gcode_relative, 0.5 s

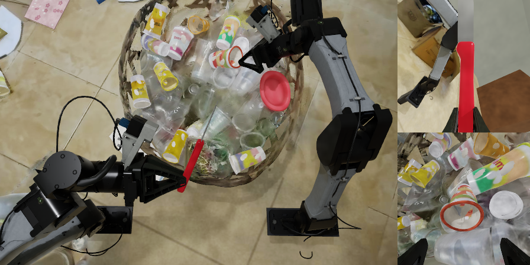R 467 -142 360, 19 66 -73, 73 -59 -35, 89. L 93 36 573, -1 -100 -1, -50 0 87, 18. Camera 47 -2 1085, 25 1 -97, 1 -100 -1

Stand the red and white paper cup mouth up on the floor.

T1 G91 G1 X1.9 Y16.9 Z-13.9 A1.8 B-1.5 C-4.6 S79.7
T2 G91 G1 X0.0 Y0.0 Z0.0 A0.0 B0.0 C0.0 S0.0
